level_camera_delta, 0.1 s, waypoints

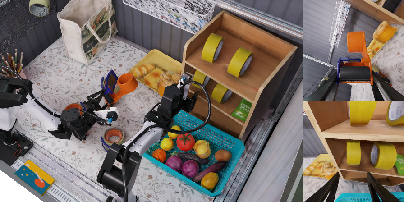R 141 998 776, 54 27 80, 83 0 -56, 62. L -185 1054 783, 54 -7 84, 37 91 -16, 60. Camera 1248, 0 81 59, 100 1 0

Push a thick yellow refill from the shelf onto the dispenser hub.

R500502500501501500501 L506517493505500514459
